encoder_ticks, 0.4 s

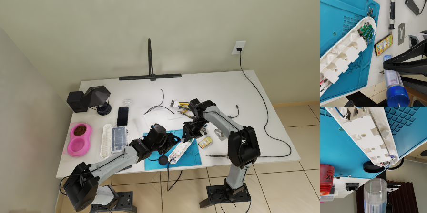R joints 20 106 83 -75 -36 83, 259 -97 126, -31 52 -80, -90 -44 6, 16. L joints -50 83 54 -12 13 -77, 235 -41 155, 29 -70 -65, 21 -61 76, 57. Camera -101 33 987, 56 -1 -83, -6 -100 -3
2276,3252,2996,1194,1634,2988,16,1475,2992,2663,1907,2198,1177,57

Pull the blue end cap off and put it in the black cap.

2274,3250,2997,1198,1666,2991,0,1476,2973,2675,1911,2203,1173,58
